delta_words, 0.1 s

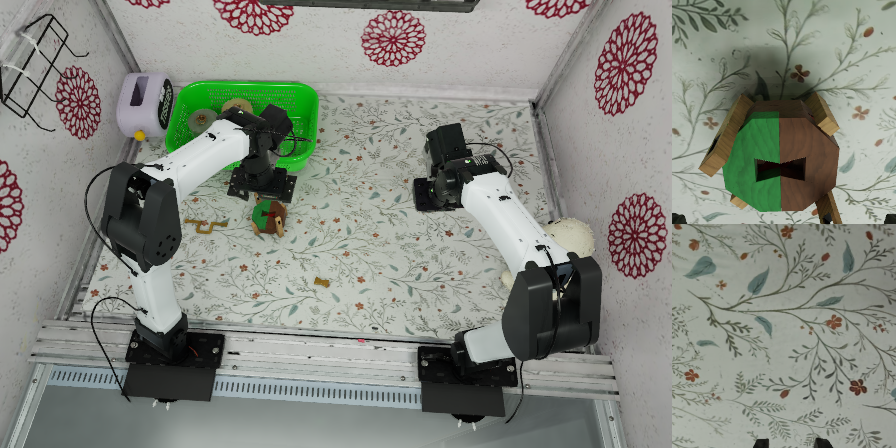R 201 761 472, -5 92 38, 100 1 10, 22. L -157 804 499, 1 100 1, 99 0 -15, 93. Camera 912, 0 88 48, 100 0 0

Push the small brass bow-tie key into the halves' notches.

R right 0 tipaway 0 L right 2 up 12 near 14 tipnear 1 cw 8 tipleft 1 close 6
